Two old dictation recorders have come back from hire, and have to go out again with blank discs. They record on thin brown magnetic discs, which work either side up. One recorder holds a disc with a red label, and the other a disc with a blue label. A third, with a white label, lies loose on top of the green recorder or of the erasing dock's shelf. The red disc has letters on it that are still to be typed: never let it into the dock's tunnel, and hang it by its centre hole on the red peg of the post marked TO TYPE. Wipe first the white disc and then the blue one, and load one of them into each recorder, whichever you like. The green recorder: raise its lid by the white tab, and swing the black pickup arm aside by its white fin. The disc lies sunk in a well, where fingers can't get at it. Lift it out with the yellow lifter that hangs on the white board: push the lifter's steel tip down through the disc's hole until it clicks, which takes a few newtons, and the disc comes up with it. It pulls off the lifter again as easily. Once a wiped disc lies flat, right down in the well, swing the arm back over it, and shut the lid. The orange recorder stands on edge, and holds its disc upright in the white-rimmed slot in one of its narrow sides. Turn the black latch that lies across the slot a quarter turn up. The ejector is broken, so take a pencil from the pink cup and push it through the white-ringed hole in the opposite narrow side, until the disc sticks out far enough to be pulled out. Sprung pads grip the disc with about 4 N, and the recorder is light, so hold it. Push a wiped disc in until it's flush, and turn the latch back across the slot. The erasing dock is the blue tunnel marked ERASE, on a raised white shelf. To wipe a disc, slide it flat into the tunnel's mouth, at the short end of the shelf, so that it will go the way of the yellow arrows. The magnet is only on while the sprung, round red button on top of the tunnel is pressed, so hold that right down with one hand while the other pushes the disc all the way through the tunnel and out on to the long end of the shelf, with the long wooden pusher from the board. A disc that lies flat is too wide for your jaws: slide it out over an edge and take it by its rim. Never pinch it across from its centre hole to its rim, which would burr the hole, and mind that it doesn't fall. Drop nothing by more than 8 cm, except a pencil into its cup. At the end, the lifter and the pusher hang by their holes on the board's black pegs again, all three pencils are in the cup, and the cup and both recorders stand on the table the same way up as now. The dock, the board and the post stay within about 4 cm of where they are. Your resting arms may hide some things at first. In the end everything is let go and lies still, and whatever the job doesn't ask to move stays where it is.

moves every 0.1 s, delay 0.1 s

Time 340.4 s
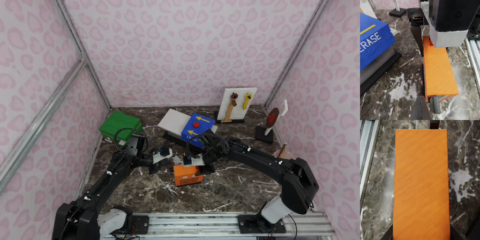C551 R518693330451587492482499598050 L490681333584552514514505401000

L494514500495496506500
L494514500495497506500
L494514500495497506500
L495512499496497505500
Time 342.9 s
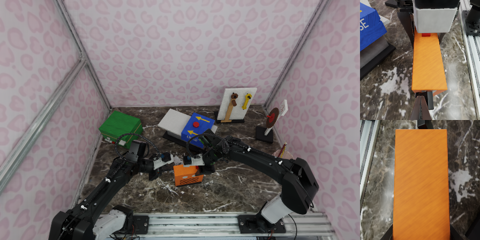C551 R518693330451587492482499598050 L490686326581556514516502401000

L502508491
L501510493
L501511495
L500512498
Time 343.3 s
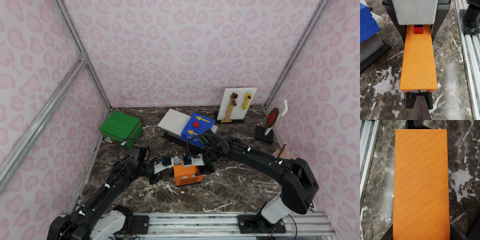C551 R518693330451587492482499598050 L491688323582556514516501401000

L500510500
L500509502
L500505503
L499504503
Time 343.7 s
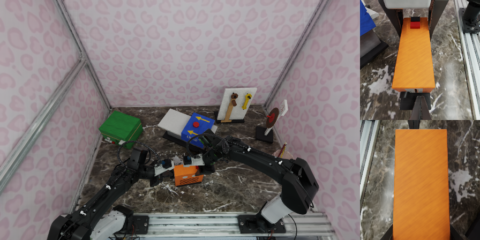C551 R518693330451587492482499598050 L491691323582555514516501401000

L498504503
L498504502
L494499502500497502500
L491493502500497502500
L481494501500498502500
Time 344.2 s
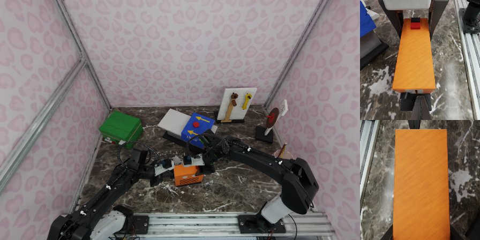C551 R518693330451587492482499598050 L491691322582556514516501401000

L473494500
L471496499
L476495495502503499500
L482494494503505498500
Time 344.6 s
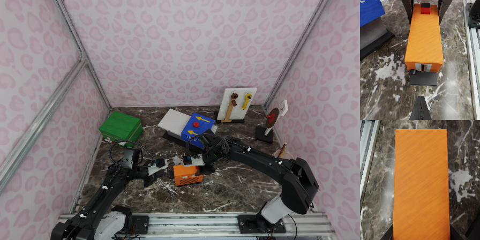C551 R518693330451587492482499598050 L481693323579559517522499403000

L490492494503505498500
L493491496503505498500
L494490497504505497500
L492490500504504497500
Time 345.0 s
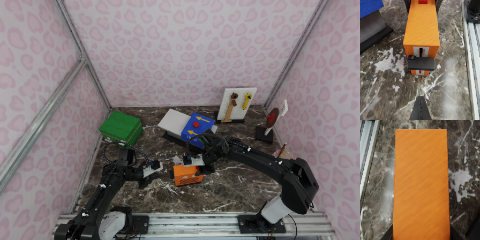C551 R518693330451587492482499598050 L477694322579559516520499402000

L493491500503503497500
L494490499503503497500
L494490499503503497500
L494490500503503497500
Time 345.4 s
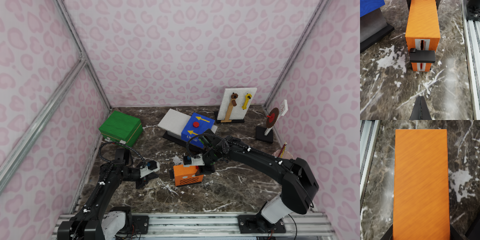C551 R518693330451587492482499598050 L474694322579559516520500402000

L497490500503503497500
L500490500503502497500
L502489501502502497500
L502489502502501497500
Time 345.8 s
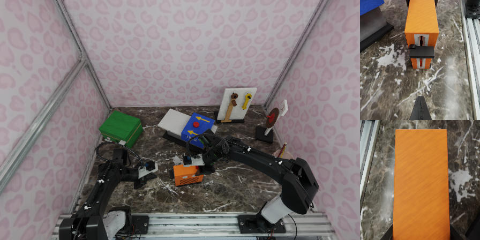C551 R518693330451587492482499598050 L473694321579559515519500402000

L502489502502501497500
L502489502502501497500
L502491502502501498500
L501494501
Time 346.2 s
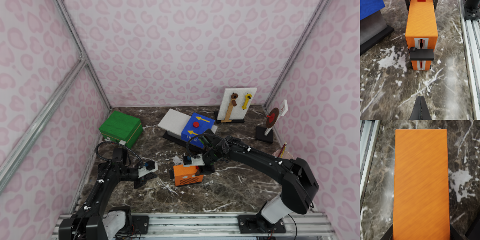C551 R518693330451587492482499598050 L473692322580558515518502402000

L500497500
hold
hold
hold
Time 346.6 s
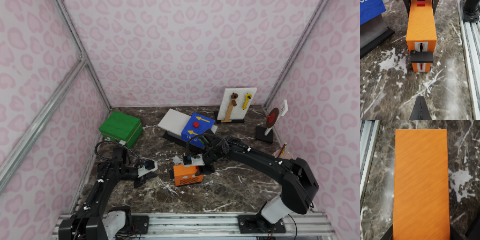C551 R518693330451587492482499598050 L473692322581557515517501402000

hold
R498499498500498500490
R497498495500495500490
R497498495500495500490
R496498494500494500490
R495499491499494500490
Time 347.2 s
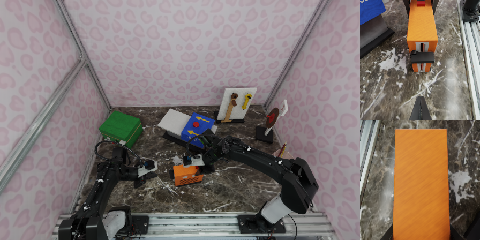C551 R517693330451587492480497598050 L473692322581557515517502402000

R494500489498493500490
R493501487497493500490
R494501488497495500490
R496501488496496499490
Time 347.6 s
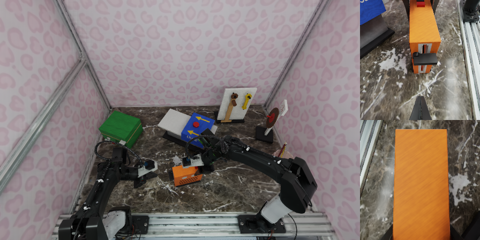C551 R516693330451587492475495597050 L473692322581557515517502402000

R497501488495497499490
R498501489495498499490
R499502489495498499490
R499502488495498499490
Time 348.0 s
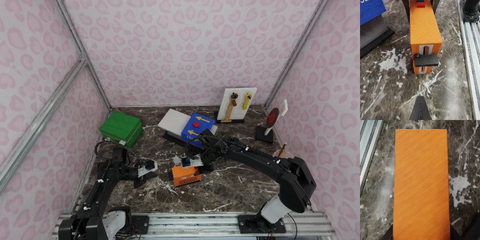C551 R516693330451587492474495596050 L473692322581557515517502402000

R499502489495498499490
R499501490496499500490
R501501492496499500490
R501501493496500500490
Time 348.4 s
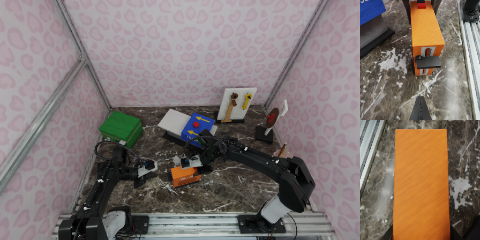C551 R515693329451587491473495596050 L473692322581557515517502402000

R501501493496500500490
R501501493496500500490
R501501493497499500490
R501501493497499500490
R501501494497500500490
R502500496
R502500497
R502500497
R502500497
R502500497
R502500497
R502500497
R502500497
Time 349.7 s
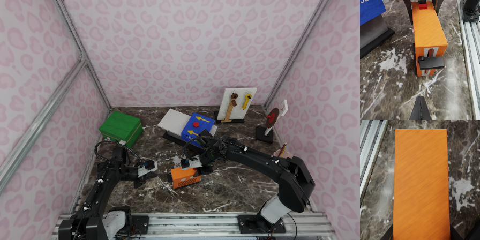C551 R515693328451586489472497596050 L473692322581557515517502402000

R502500498
hold
R502500502
R502500502
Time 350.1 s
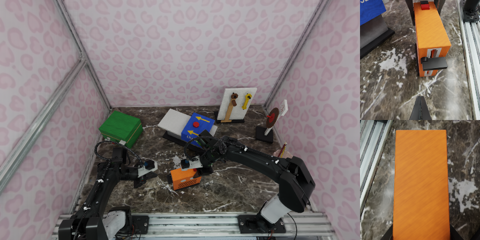C551 R515693327450586487472499596050 L473692322581557515517502402000

R502500502501500499523 L496496499500500500540
R502500502501500499523 L492491497500500500540
R502500503501500499520 L490487495499500500540
R496496511505501501500 L490486491498501499540
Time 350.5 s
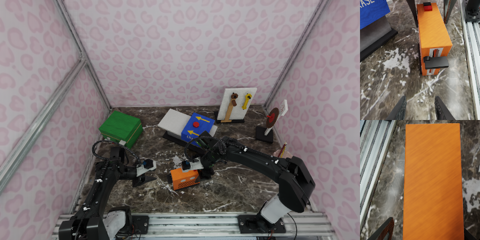C551 R516694324452586483472503596072 L471690323580557518519504402042

R495495511506501502500 L491487488496502499540
R495495511506501502500 L491487486496503498526
R502485514506501502500 L496492487496504498510
R509475515505501501500 L501497487496504498500
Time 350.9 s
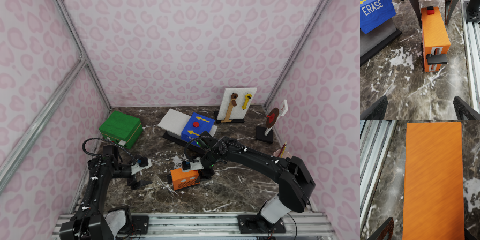C551 R516694324453586483472503596072 L466684323579558520520505402091

R514467515505501501500 L504500489496503498500
R516464514505501501500 L504500491496502498500
R515470509505500501500 L503500493496502498500
R513476506503499501500 L503500494497501498500
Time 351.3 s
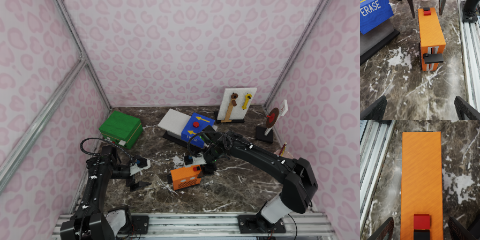C551 R519685328452586486474501597072 L466684321580558517518504402091

R512481505503499500500 L503500495497501498500
R509482506503499501500 L502500497
R507482506503499502500 L502500498
R506482506504499502500
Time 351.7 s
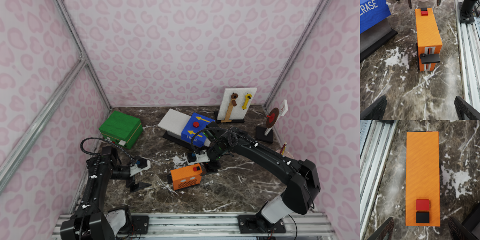C551 R522683328453587485474502596072 L467684320580558516518502402091

R506482506504499502500
R505482505504499503500
R505483506504499503500
R504485506504499503500
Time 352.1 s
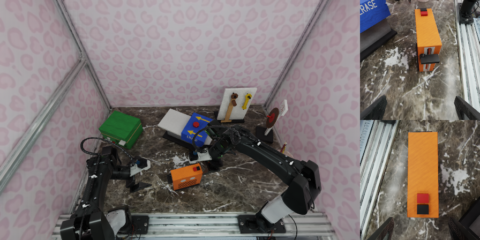C551 R524680328453587485473502596072 L467684320580557515518501402091

R502487505504499503500
R500489505503499503500
R500490505503499503500
R499490505504499503500
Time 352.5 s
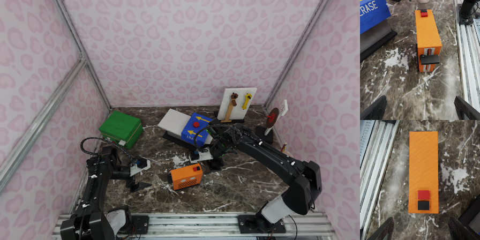C551 R525679328454587485473502596072 L467684320581557515518501402091

R499491505504500503500
R499492504503500503500
R499494504503500503500
R499496503
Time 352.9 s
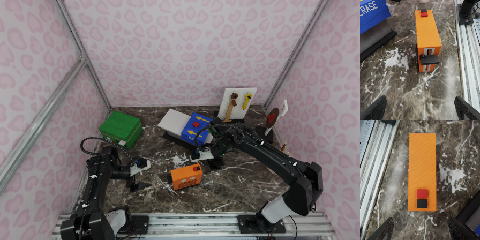C551 R525677329453587487473500596072 L467684320581557515518501402091

hold
hold
hold
hold
hold
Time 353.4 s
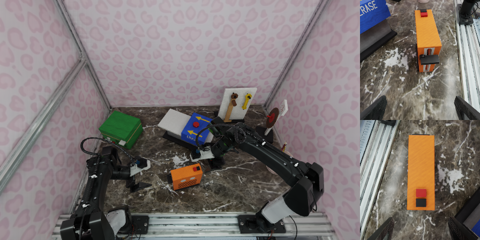C551 R525676329452587487473499596072 L467684320581557515518501402091

hold
hold
hold
hold
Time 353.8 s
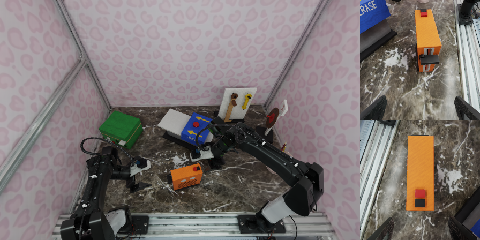C551 R525676329451587488473498596072 L467684320581557515518501402091

hold
hold
hold
hold
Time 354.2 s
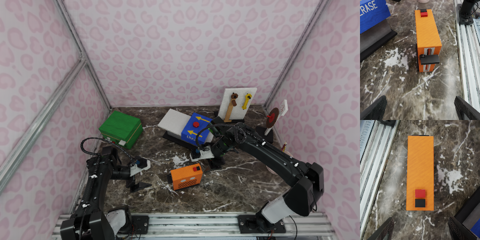C551 R525676329451587488473498596072 L467684320581557515518501402091

done
